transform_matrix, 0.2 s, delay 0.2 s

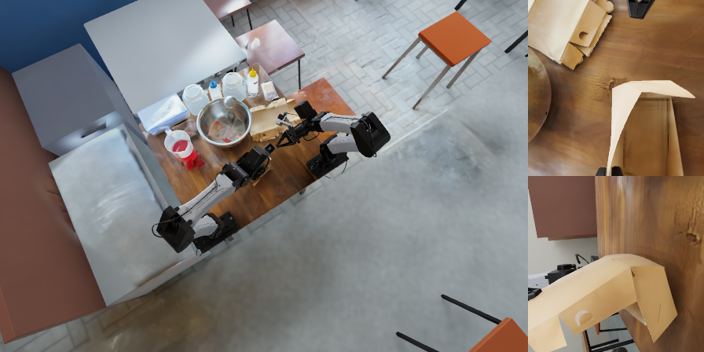R 152 -128 105, 5 95 -32, 0 -32 -95, 0. L 124 13 167, 39 -44 -81, -92 -22 -32, 5. Camera -205 188 1128, 25 -17 -95, -55 -84 0
right matrix: 0.999 0.004 0.052 0.152 -0.048 -0.320 0.946 -0.128 0.021 -0.947 -0.319 0.105; gripper: 0.000
left matrix: 0.032 -0.920 0.389 0.124 -0.870 -0.217 -0.442 0.013 0.492 -0.325 -0.808 0.167; gripper: 0.005

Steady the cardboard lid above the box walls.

left matrix: -0.058 -0.814 0.578 0.127 -0.880 -0.231 -0.414 0.014 0.471 -0.532 -0.703 0.167; gripper: 0.000
